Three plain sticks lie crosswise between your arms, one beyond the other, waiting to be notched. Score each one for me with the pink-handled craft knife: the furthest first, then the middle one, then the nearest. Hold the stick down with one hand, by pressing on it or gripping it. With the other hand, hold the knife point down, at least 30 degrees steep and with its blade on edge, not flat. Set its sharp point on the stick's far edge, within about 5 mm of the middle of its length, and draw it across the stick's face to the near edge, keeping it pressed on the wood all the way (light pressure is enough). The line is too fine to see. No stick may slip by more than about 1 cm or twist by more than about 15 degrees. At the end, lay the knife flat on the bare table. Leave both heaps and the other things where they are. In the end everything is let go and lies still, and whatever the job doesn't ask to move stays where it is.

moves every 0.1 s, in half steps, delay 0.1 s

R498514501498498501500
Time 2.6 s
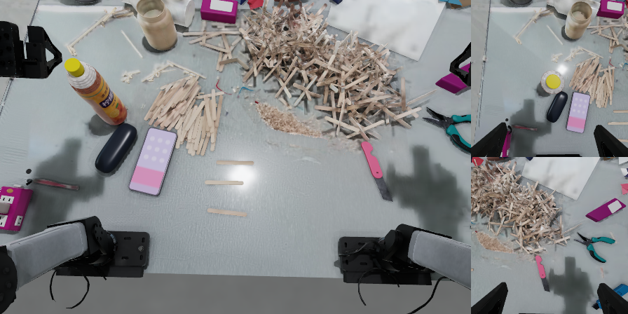C573 R596601318500588547600502496095 L421601323503587549600499494095

R496530499496496499500
R493556496493492498484
R490570495493490498484
R489562497497488497492
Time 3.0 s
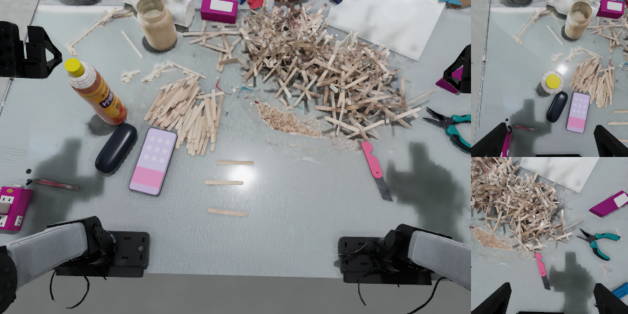C573 R596611316499591541600503497079 L421601323503587549600499494095

R487560498498488494488
R487564498500486494488
R486570494500486494493
R487570491498486494488
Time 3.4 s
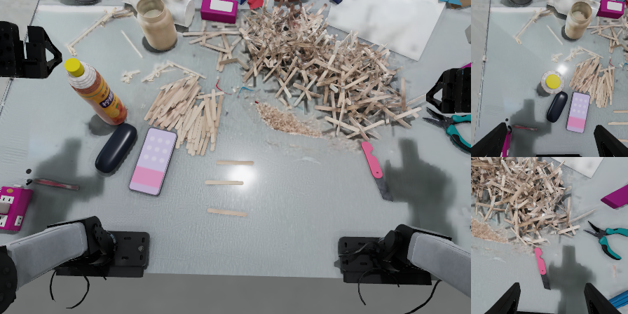C573 R594624314497593536600502502068 L421601323503587549600499494095

R487568491500484494489
R487564491501486496494
R487566485499486496491
R486566481499486496492
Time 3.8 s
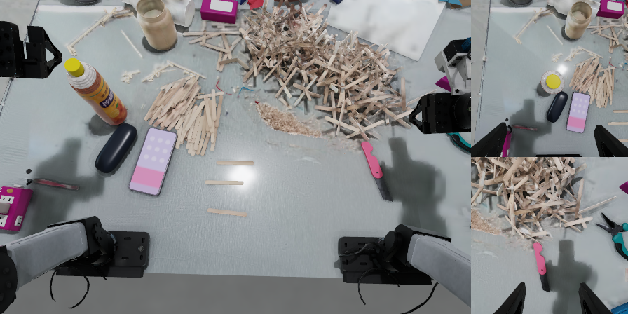C573 R592636311496595532600502507052 L421601323503587549600499494095

R486566481499486496500
R485566477499486496500
R486566475499486496500
R486568473499486496500
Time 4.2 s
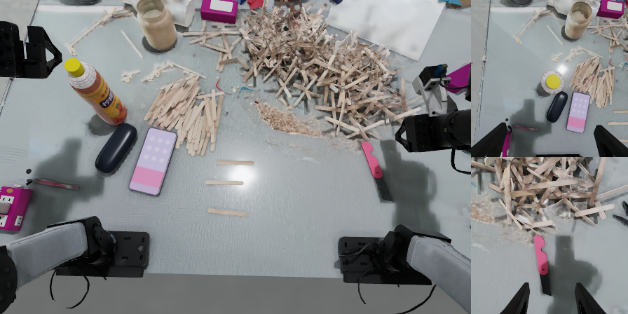C573 R589649305495596527599502512049 L421601323503587549600499494095

R487562471499486496500
R489552476501486496500
R492542480501488496500
R493534485501490496500
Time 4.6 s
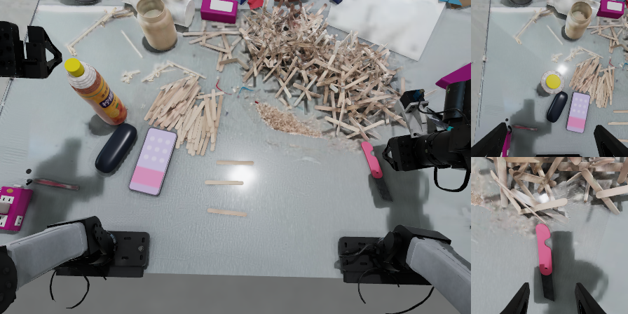C573 R588658300494597524599502516049 L421601323503587549600499494095

R494528487501490498500
R495520491501492498500
R493516492501492498500
R493514492499494498500
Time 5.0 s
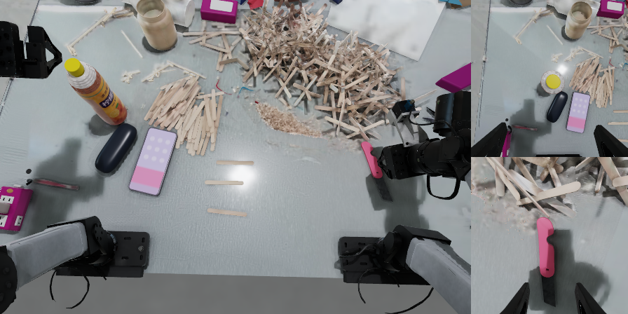C573 R587663298495597524598501519049 L421601323503587549600499494095

R495514489499494498500
R496514487499494498500
R496514487499494498500
R494512487499494498500
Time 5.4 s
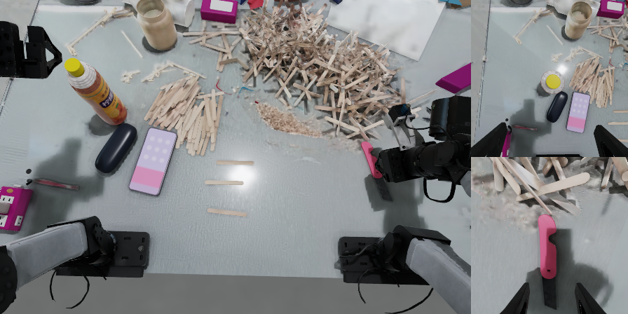C573 R587665297495597523598500520049 L421601323503587549600499494095

R495508491
R496504493
R497502497
R496502495
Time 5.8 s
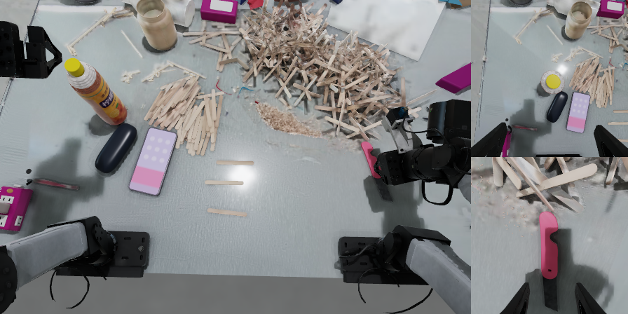C573 R586666296495597523598500521049 L421601323503587549600499494095

R496502495
R496502495
R498502494
R498502494
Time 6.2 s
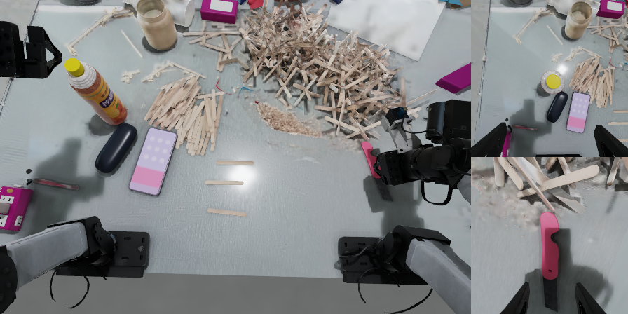C573 R586667296495597523598500522049 L421601323503587549600499494095

R499502496
hold
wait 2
R499512496
R501524496
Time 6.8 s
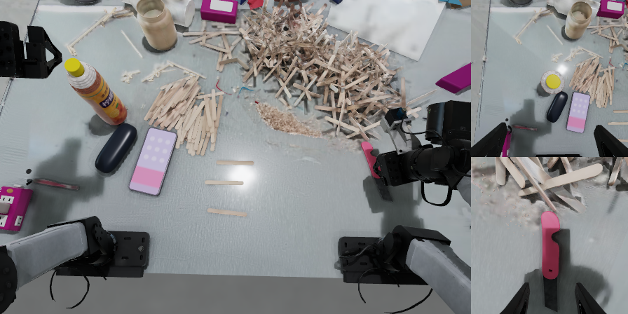C573 R586667296495597523597499523049 L421601323503587549600499494095

R501536496
R501536502500498500500
R502532508
R502520514
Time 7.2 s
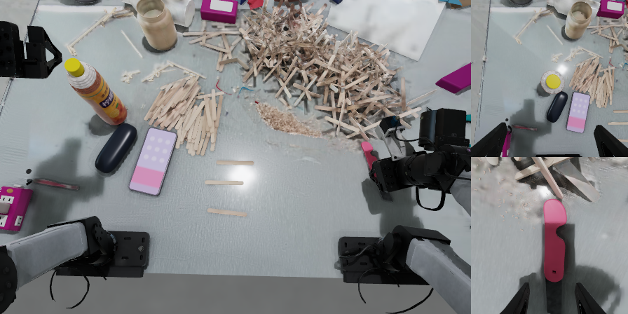C573 R586673293495598520597501524049 L421601323503587549600499494095

R502516514506500500500
R502514514506502500500
R503516511
R503512510
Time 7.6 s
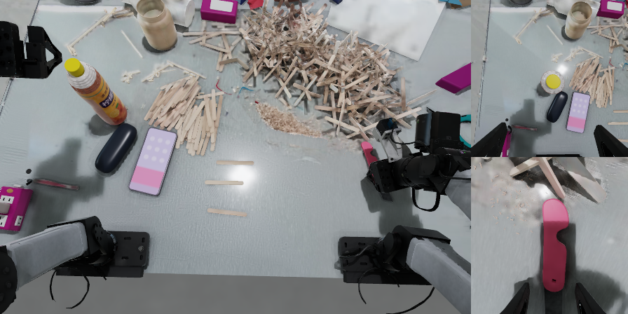C573 R586676294495598521597500524049 L421601323503587549600499494095

R503512510
R503514510
R502512508
R502508508
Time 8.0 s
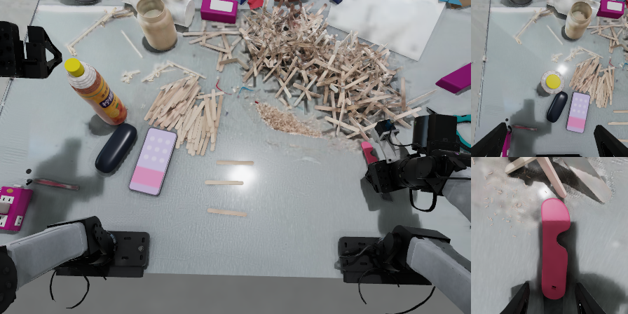C573 R586677294495597522597500524049 L421601323503587549600499494095

R502508506
R503508503
R502508501
R502508501
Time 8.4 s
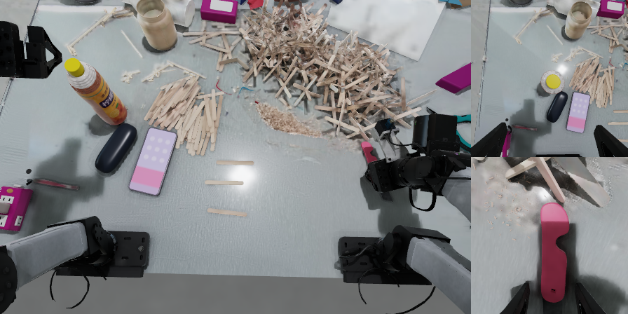C573 R586677295495597523597500524049 L421601323503587549600499494095

R502508499
R502508499
R501508498
R501508498
R503508497
R503508497498502501460
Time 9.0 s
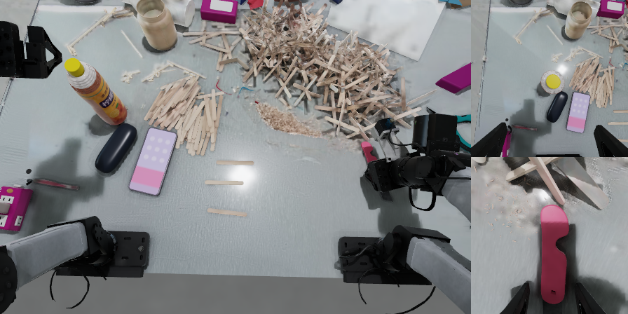C573 R586677295494597523597500524049 L421601323503587549600499494095

R503508497498502501460
R503508497498500499471
R505506496498500499478
R505506496498502499478
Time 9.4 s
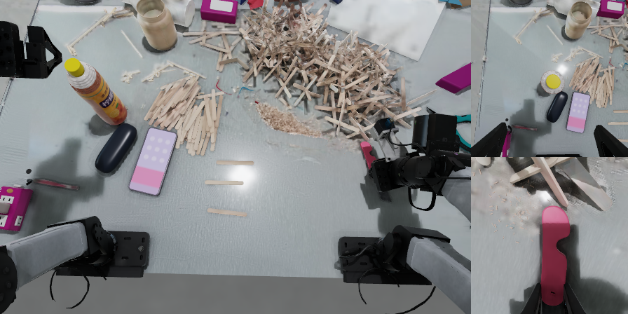C573 R585677295493597524597501525023 L421601323503587549600499494095

R505508496498502499478
R506506492
R505504490
R509498481
R510494472
R511474467 L509502508503500497500
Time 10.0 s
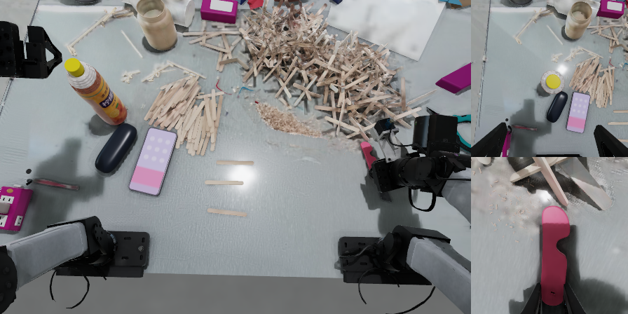C573 R586677294494597524597500524023 L421601323503587549600499494095

R507456469 L515502514506502494500
R502436479499500502490 L536504535514504485494
R499416490501500504490 L556502552522506477494
R483424513510502512490 L575498561530508468490
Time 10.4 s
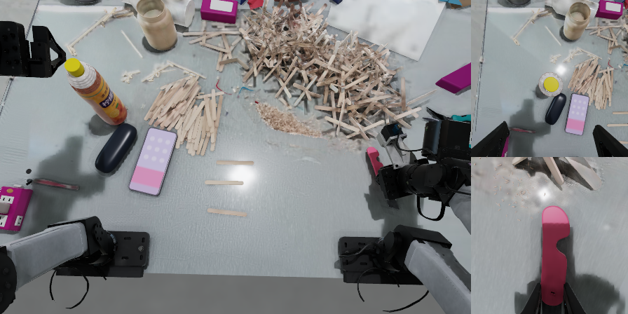C573 R587670291495597525597499524023 L424604326507586550600496492089

R466440527516502518490 L582488565535508462493
R462464526515502521490 L571478556533506465500
R450464542520504525490 L575472554533508463493
R443458561528504531490 L583472552534510460493
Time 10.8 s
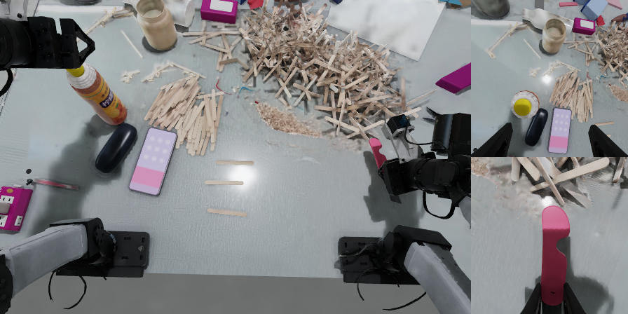C573 R583665293489595529597503524023 L435606334521578559598482488080

R448456564530504529490 L575474542529510464500
R442450570533504532490 L582472536528512462494
R432446571534502536490 L587464532530514460494
R440450562531502532490 L577466525527514465500
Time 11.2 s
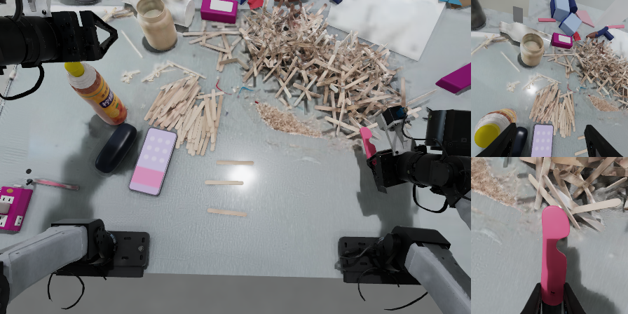C573 R575662300478589539596512526023 L446607339536568563593469481071

R435444560530502537490 L579464518524516461493
R429442555529500541490 L584462514525518459493
R437448546524498537490 L575464506522518464500
R431444540522494539490 L579462497521520464494
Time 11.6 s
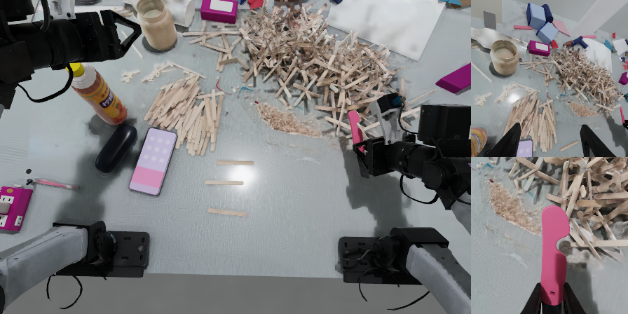C573 R566657306465580548593523528023 L458608340551558564585456472065

R424438538524492543490 L580456494522522462494
R430444532520492538490 L570460491521520466500
R427438527519490540490 L572462482519524465494
R423432521519488542490 L575460477518526463494
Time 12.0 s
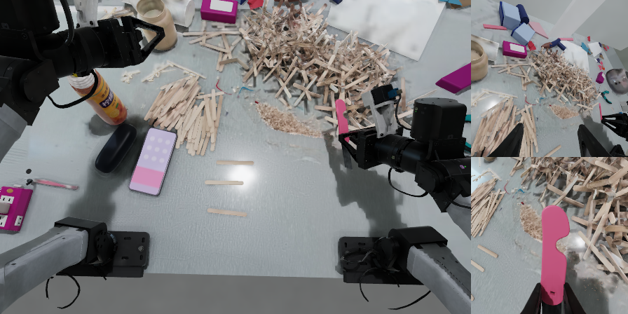C573 R557651310452570552587535533023 L467608339563547562576446464057

R432438517518488538490 L566460478517524468500
R428432511517486541490 L567460467515526466495
R425424506515484543490 L567458461516528464495
R430428505516484539490 L559460461515526468500
